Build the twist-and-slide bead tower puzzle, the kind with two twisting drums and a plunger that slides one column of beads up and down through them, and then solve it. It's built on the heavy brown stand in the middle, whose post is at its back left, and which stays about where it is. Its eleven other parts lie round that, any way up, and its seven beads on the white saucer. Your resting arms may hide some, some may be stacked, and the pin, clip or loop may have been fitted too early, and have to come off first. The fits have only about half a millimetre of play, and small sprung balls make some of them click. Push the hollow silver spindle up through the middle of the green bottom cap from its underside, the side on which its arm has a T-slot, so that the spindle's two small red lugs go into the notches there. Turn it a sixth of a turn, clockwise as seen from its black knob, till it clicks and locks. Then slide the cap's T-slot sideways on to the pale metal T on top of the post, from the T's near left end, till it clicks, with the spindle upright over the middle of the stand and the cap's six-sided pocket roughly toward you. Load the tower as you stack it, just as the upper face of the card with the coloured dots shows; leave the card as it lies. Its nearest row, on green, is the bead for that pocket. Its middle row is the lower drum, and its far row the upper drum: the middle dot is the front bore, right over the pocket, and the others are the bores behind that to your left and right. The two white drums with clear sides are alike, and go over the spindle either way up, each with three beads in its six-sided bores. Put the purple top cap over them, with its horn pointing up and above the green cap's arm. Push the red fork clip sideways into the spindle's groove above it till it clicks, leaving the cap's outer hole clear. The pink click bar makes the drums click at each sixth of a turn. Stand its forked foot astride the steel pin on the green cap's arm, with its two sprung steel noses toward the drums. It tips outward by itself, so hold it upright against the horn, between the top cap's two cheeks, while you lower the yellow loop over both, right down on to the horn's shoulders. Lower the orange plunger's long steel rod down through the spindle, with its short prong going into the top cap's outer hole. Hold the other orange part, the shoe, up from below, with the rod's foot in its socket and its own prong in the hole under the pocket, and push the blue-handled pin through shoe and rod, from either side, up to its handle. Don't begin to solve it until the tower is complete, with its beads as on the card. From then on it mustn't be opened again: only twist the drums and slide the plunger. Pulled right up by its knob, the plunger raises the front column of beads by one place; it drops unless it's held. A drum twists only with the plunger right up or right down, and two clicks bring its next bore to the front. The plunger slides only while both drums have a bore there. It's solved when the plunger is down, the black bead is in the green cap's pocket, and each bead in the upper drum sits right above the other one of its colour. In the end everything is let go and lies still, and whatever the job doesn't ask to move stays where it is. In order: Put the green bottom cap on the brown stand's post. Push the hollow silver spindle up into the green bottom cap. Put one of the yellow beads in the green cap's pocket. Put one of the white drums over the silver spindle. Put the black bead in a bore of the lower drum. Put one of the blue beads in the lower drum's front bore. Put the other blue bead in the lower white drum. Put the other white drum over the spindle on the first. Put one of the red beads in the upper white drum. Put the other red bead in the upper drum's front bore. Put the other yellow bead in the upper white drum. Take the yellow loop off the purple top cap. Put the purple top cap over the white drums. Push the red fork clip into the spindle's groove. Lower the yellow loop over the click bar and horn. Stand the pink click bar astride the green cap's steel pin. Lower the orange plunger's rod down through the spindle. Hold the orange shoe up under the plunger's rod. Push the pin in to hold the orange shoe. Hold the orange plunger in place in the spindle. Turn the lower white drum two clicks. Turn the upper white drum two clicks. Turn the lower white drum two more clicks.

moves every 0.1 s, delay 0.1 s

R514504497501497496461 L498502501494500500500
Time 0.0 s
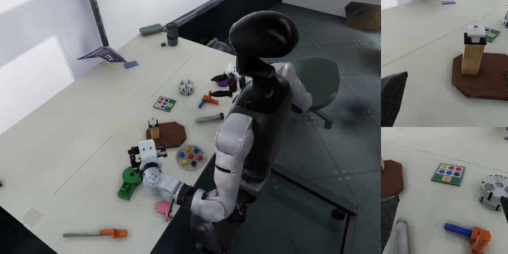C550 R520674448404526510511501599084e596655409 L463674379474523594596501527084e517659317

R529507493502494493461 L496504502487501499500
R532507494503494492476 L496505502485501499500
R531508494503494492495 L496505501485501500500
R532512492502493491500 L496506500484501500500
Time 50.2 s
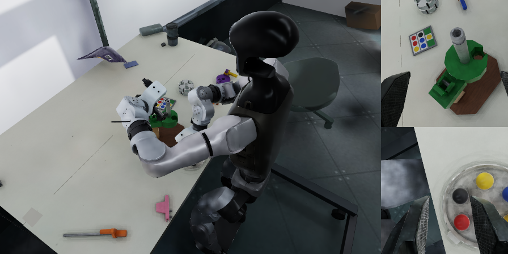C550 R503691373484591462431517570032e532653418 L475655402533564569575527439078e480622329

R485502513519494499500 L488498497508493481500
R486502512516496500500 L489497497507494485500
R488501509513497500500 L491496498506495488500
R489500508509498501500e487479496 L494496498506497490500
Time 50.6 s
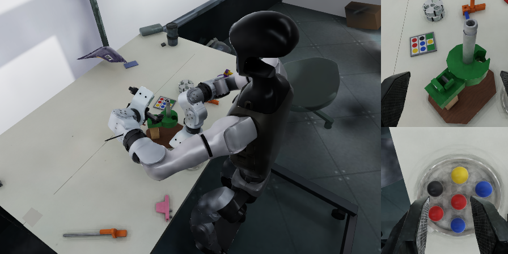C550 R499692377488598481426504567032e524644416 L470656401539553576584514448078e480626330

R491499505506499501500e490481501 L495496498505497491500e502511501
R494499501 L494497497505497491500
R497498498 L493497497505497491500
R496496499 L492497496505497492500
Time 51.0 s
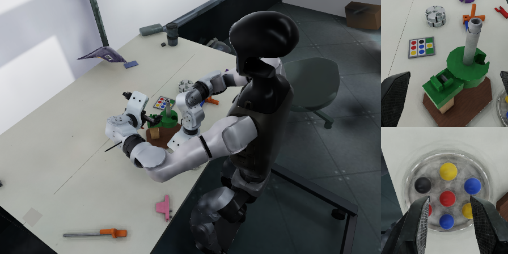C550 R497692379489599488425499566032e521640415 L469657400541546579587506451078e481629330

R495496499e496488504 L494496497505497492500
R495496499e496488504 L496496498504498495500
R497497498 L498495499503499497500
L500495500
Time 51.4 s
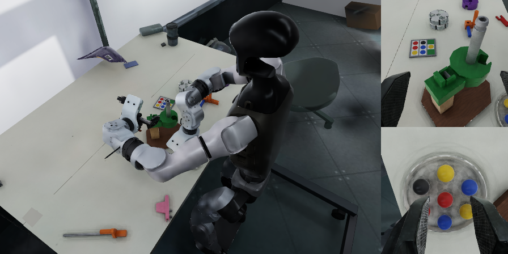C550 R496692379488599488425499566032e520637416 L466657399541540582589500455078e481631331

R499498500 L501495500
R499499501 L501496500
L501496500
L501497500
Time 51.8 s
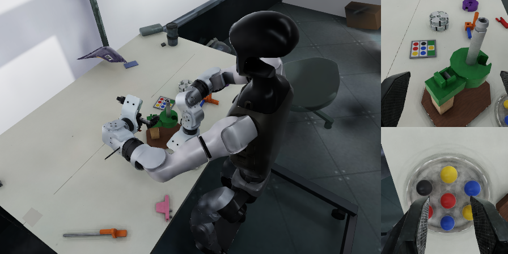C550 R497691378488598487425500566032e520637416 L466657399541539582589500455078e481631331

L501498500
hold
hold
hold
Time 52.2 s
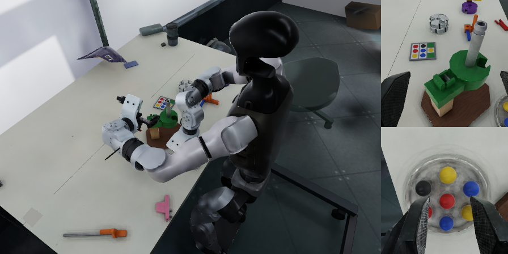C550 R496691378488598487425499566032e519637415 L466656399542538582589500455078e481631331

hold
R498510498
R498518497
R495522499
R496519499
R496516499
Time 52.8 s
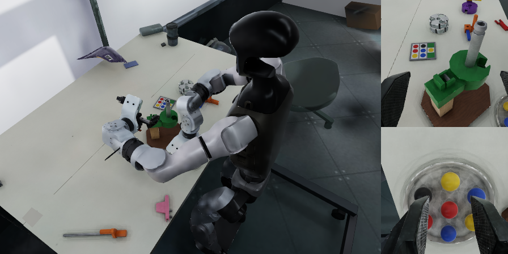C550 R496696377489598487425500566032e520638414 L466656399542538582589500455078e481631331

R497514500
R498512500e499499498
R499509500e499498499
R499508499
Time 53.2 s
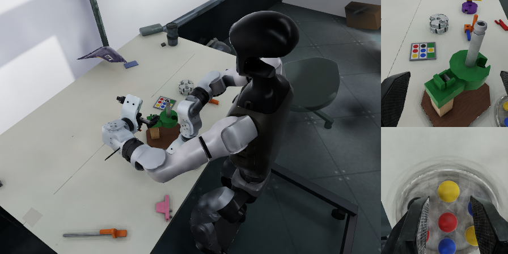C550 R495701377488598488425499566032e520639413 L466656399542538582589500455078e481631331

R500509498
R499509499
R498507501
R500504501
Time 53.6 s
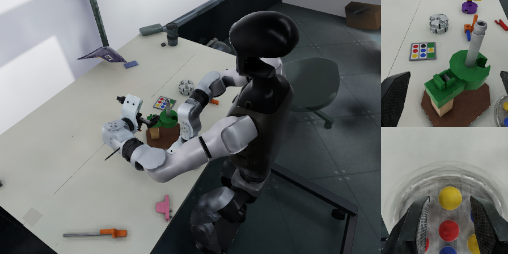C550 R495703376488598487425499566032e520639412 L466656399542538582589500455078e481631331

R500502500
hold
R500502500500500500480
R500502500500500500480
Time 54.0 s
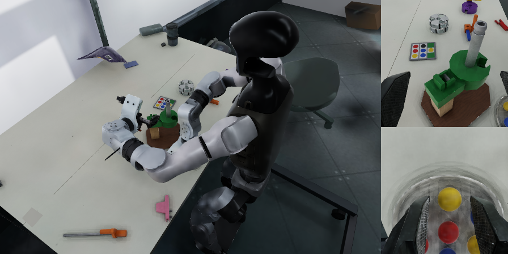C550 R495703376488598487425499566028e520639412 L466656399542538582589500455078e481631331

R500501501500500500490
R500501501500500500493
R500501500500500500493
R500501500500500500493
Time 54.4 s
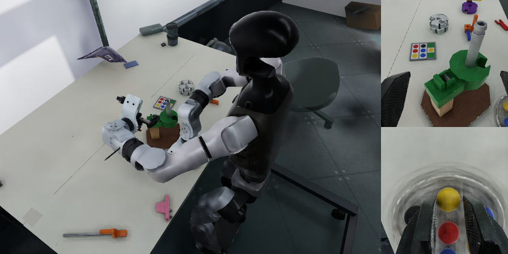C550 R495703376488598487425499566020e520639412 L466656399542538582589500455078e481631331

hold
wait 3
R499484501499501501490
R499466502498502502490
R499450505493503505504
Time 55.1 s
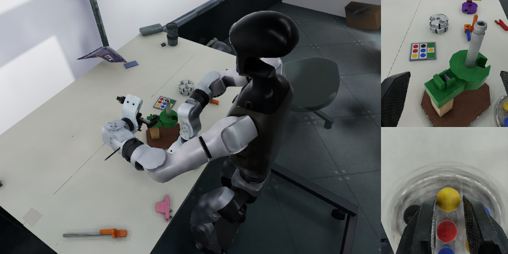C550 R494701377487598487425499567020e520639413 L466656399542538582589500455078e481631331

R498445509488504509500
R500449516487504510490
R502453516487503510490
R503460521489503510504
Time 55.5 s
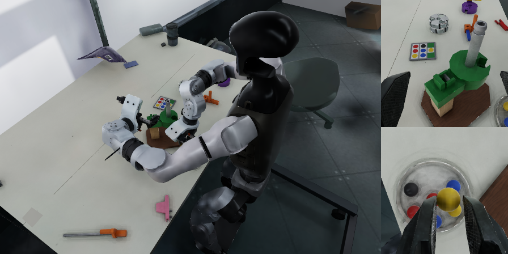C550 R493685383476595478431499572020e524635426 L466656399542538582589500455078e481631331

R502465523490503510500
R501471523491503510490
R500474523492503509490e528488527
R496477529492505511490e533489526
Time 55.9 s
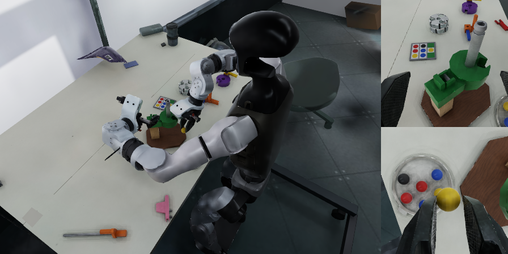C550 R494674393465589471435500576020e533633438 L466656399542538582589500455078e481631331

R493479531491507512504
R493484519493504510500
R488488518494506512490
R486492518493507512490
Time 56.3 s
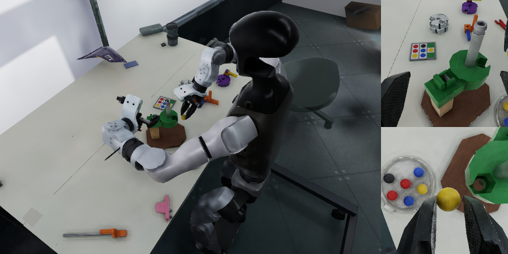C550 R494670403454582466441501581020e544631445 L466656399542538582589500455078e481631331

R486495520495508511490
R483496511496506510504
R484500506497505508500
R485503504497505507490
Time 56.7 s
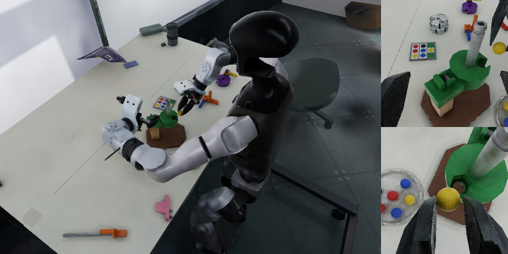C550 R491670407444575465448500585020e550633446 L466656399542538582589500455078e481631331

R488503503498504505490
R492501503499503503504
R494501502
R494503500500501502490
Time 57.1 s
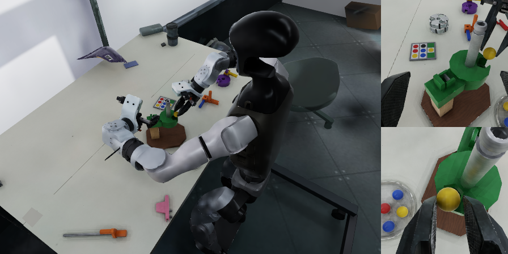C550 R487672408439571466452501588020e551637445 L466656399542538582589500455078e481631331

R494504499
R494504500501501501504
R495503501
R497501502500500501490
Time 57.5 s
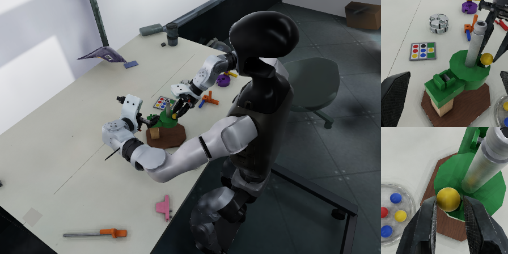C550 R485674407438571466452500588020e550638444 L466656399542538582589500455078e481631331

R497498503
R498497502
R499498502501501500504
R499497502
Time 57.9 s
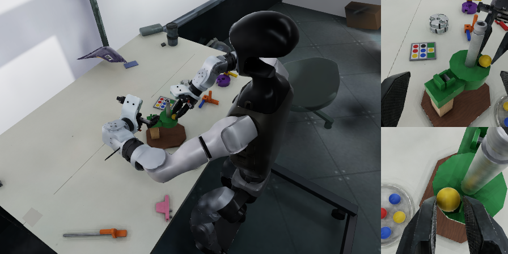C550 R485674407438571466452501588020e550638444 L466656399542538582589500455078e481631331

R499498501501500500490
R499497500
R499498500
R499499501500501501504
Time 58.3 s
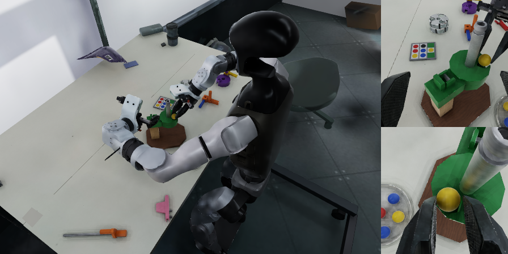C550 R485674407438571466452500588020e549638444 L466656399542538582589500455078e481631331

hold
R500500500500500500490
hold
R500500500500500500504
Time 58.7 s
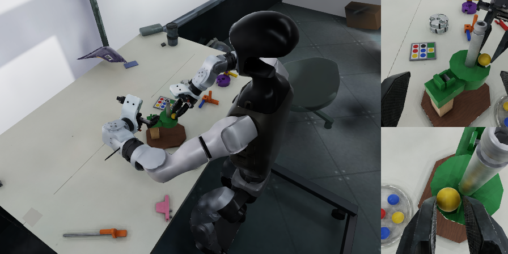C550 R485674407438571466452500588020e549638444 L466656399542538582589500455078e481631331

R500500500500500500514
R500500500500500500508
hold
hold
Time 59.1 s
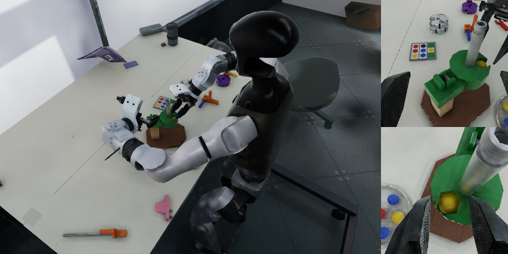C550 R485674407438571466452500588029e549638444 L466656399542538582589500455078e481631331

hold
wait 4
R505491502
R510483505
R516476513500502501540
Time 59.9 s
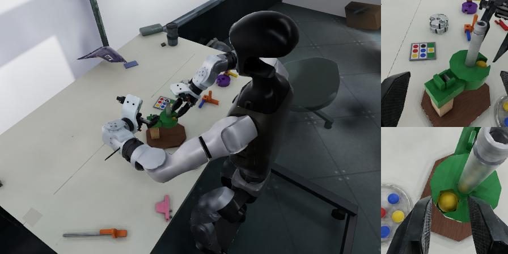C550 R485672408438571467453500588028e551637445 L466656399542538582589500455078e481631331

R519475520499505501540
R520484527499508501540
R518494530498509501523
R515497530498508502510
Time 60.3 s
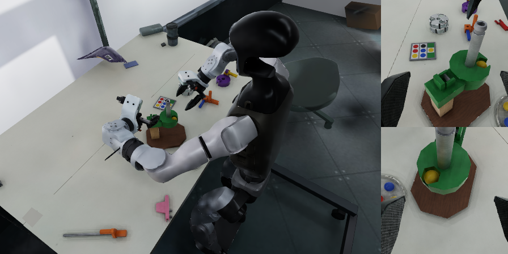C550 R492666418435571473460499592078e560631448 L466656399542538582589500455078e481631331

R512500533499507503500
R511502536500507504500
R509504536500508504500
R508505537500508504500
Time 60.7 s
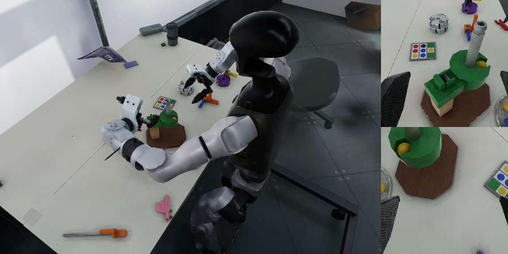C550 R498668429432570478469500595083e571627448 L466656399542538582589500455078e481631331

R508507538500508503500
R509509539501507502500
R508511539501507502500
R508513540501508502500e508508496
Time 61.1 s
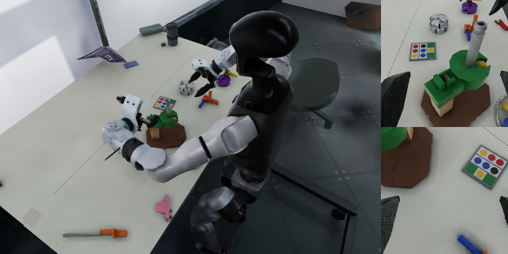C550 R502671441429568484478500598083e577626446 L466656399542538582589500455078e481631331

R508514540501508502500e506510497
R507514541501508502500
R507515542502508502500
R508519539501509501500
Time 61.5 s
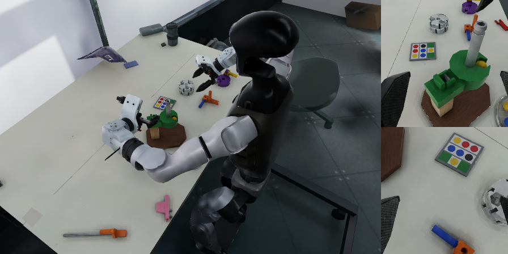C550 R504676454425566490487500599083e578629445 L466656399542538582589500455078e481631331

R508522537501509500500
R506521535501509500500
R505519531501508499500
R505516526501506499500
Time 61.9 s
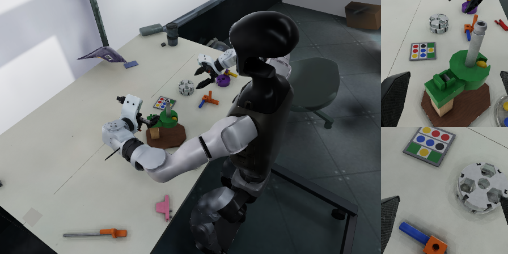C550 R505682466423564498497500600083e576634445 L466656399542538582589500455078e481631331

R505511517501504499500
R503510514500504499500
R501509511500504499500
R501509511500504499500
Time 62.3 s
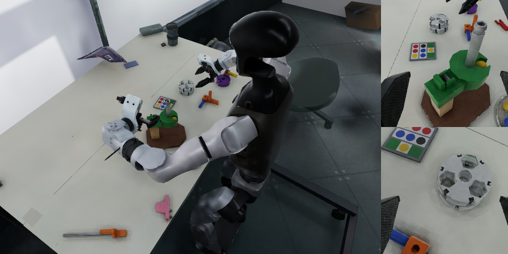C550 R505686472423564502503500600083e574637445 L466656399542538582589500455078e481631331

R502509510501503499500
R502508509500503499500
R502508508
R502507508500503499500
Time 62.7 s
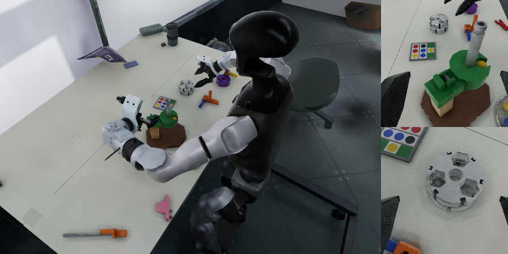C550 R505688474423564504506500600083e571639444 L466656399542538582589500455078e481631331

R502507507
R502505505
R502503503
R503502501
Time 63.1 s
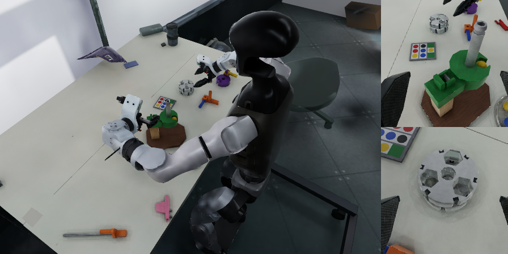C550 R505690476423564506509500600083e569640444 L466656399542538582589500455078e481631331

R502502500
R502502500
R502502500
R502502500
R502501500
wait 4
R492508501
R485513501
R486513502
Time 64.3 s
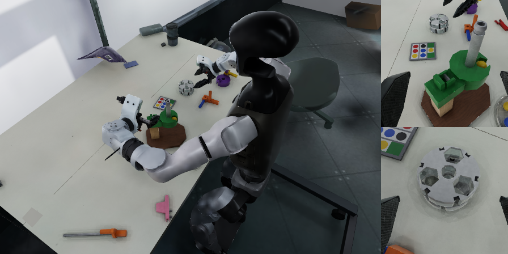C550 R503691476424564506508501600083e568641444 L466656399542538582589500455078e481631331

R490512503
R490511502
R489509502
R492508502
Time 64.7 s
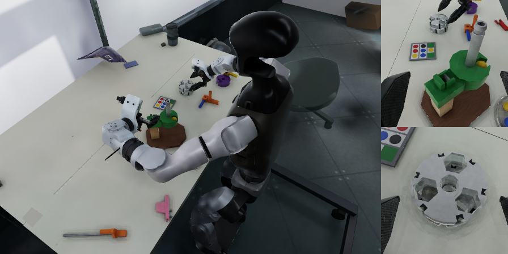C550 R499695477424564506509501600083e560644443 L466656399542538582589500455078e481631331

R495506501
R495505500
R493505499
R491505499
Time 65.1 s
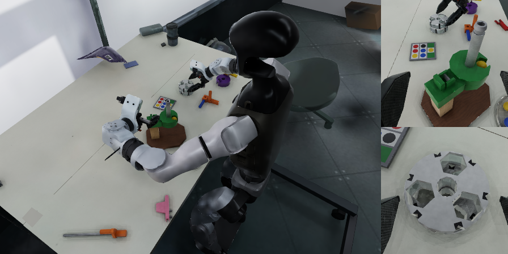C550 R497698477424564507509501600083e556645442 L466656399542538582589500455078e481631331

R493505500
R497503500
Re499501499
R499500498
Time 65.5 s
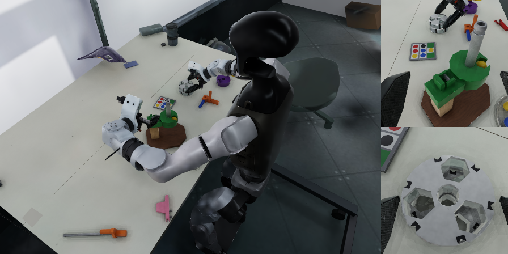C550 R495699477424564507509501600083e550645441 L466656399542538582589500455078e481631331

R498501498
R498501497500499500474
R498501498501499500474
R498500498501499500486
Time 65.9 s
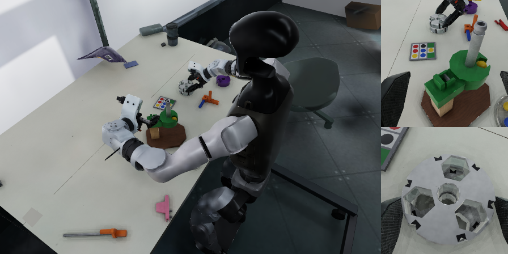C550 R495699477424565507509500600072e551646440 L466656399542538582589500455078e481631331

R499500499500500500487
R499500499500500500487
hold
hold
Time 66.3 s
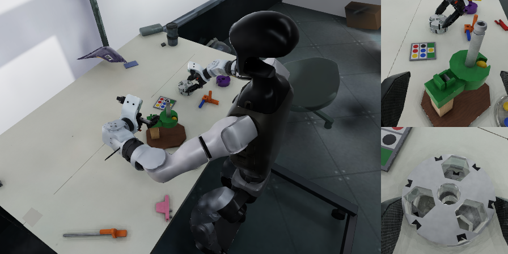C550 R495699477424565506508500600072e551646441 L466656399542538582589500455078e481631331

hold
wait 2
R500485500 L505500495506497498500
R500470499 L510500490512495496500
R496472495 L510496493512496497500
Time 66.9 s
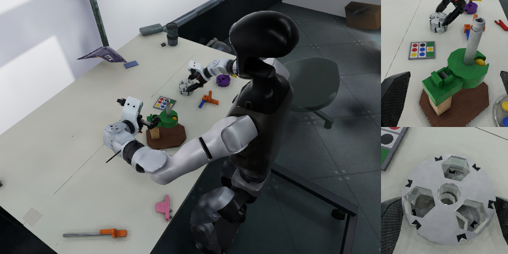C550 R497697478425566508510499600072e554645442 L467658397541535584590499457078e482632329

R482473482499494502490 L508491498513497499500
R478475478500493500490 L506493497512496498500
R478472477501492499490 L507496494513495497500
R478469474501491499490 L506495494514494497500
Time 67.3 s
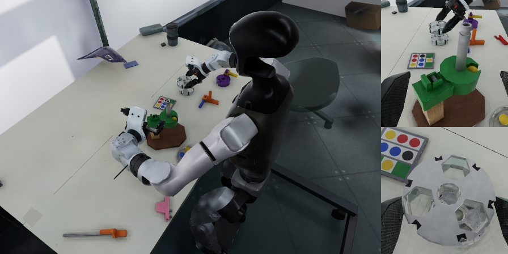C550 R493689473426567503503499600072e559641444 L471657394538522590592501461078e486636323

R482466475501490499490 L506494494514494497500
R483465476501490499490 L506494494514495497500
R485464476500489500490 L507495495514495497500
R488463476500489500490 L507496495514495497500
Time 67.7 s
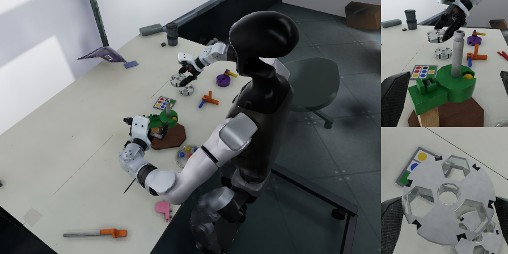C550 R486679464428569495491498600072e558636446 L473657392532506595595502468078e489640320

R490463477501488500490 L506496494513494497500
R491463475501487501490 L507497493513495497500
R492463474500487501490 L508497493513495497500
R493464475500487502490 L508498493513495497500
